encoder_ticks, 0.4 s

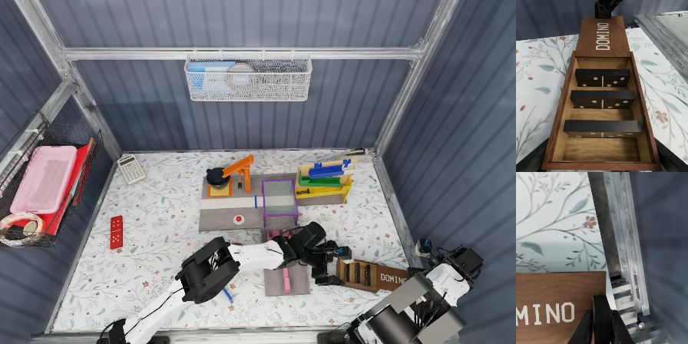R joints -60 77 40 -35 -7 -47, 154 -520 59, 27 -19 -94, -22 -97 13, 14. L joints -64 149 109 1 33 24, 207 -306 30, -18 -84 -51, -98 21 -1, 80. Camera -113 -45 925, 63 0 -78, -2 -100 -1
1369,2926,2504,1645,1972,1509,14,1325,3738,3284,2059,2424,2323,80

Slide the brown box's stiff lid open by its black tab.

1367,2936,2510,1661,1977,1500,14,1325,3737,3284,2057,2424,2323,88
